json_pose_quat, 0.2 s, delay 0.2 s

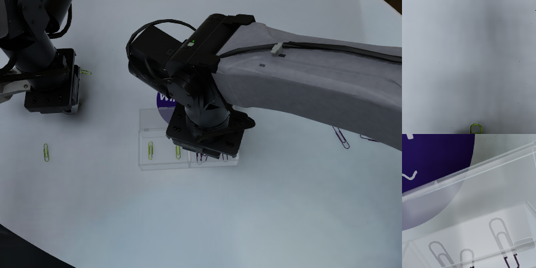R 240 -2 28, -1 -1 -100, -34 -94 1, 9. L 332 232 14, -3 1 -100, 100 3 -3, 21. Camera 55 18 567, 36 -2 -93, -4 -100 0
{"right": {"position": [0.240, -0.002, 0.028], "rotation": [0.006, 0.985, -0.173, -0.006], "gripper": 0.009}, "left": {"position": [0.332, 0.232, 0.014], "rotation": [0.015, -0.698, -0.716, 0.008], "gripper": 0.021}}

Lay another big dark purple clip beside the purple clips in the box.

{"right": {"position": [0.243, -0.002, 0.021], "rotation": [0.004, 1.000, 0.005, -0.003], "gripper": 0.004}, "left": {"position": [0.338, 0.229, 0.010], "rotation": [0.007, -0.705, -0.709, 0.004], "gripper": 0.022}}
